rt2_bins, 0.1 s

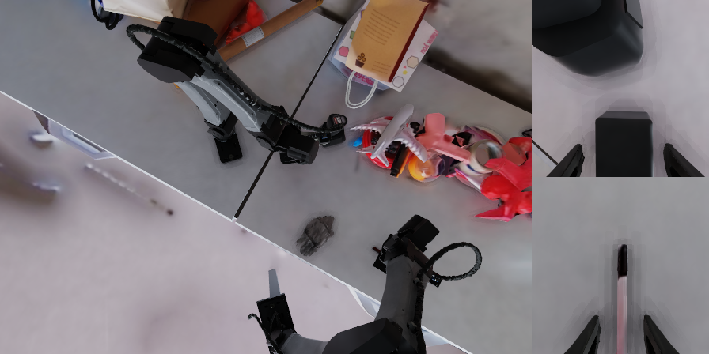R 369 -203 14, 29 -32 -90, -75 -66 0, 41. L 210 201 21, 46 7 -89, -16 -97 -16, 70. Camera 47 3 812, 5 16 -99, 96 -28 0

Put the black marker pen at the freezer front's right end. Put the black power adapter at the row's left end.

0 128 128 128 128 128 128 160 128 128 128 128 128 128 77
